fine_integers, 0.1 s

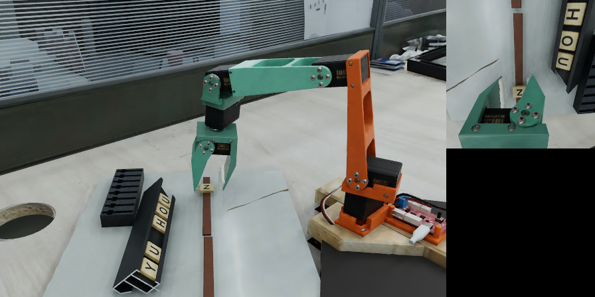R 182 -44 47, 10 -6 -99, 96 26 8, 21. Camera 53 400 298, 21 -88 -42, -97 -23 -1
18230,-4367,4727,18425,24054,173,2091

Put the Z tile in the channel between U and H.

18501,-4294,3893,18631,24310,-17,2080
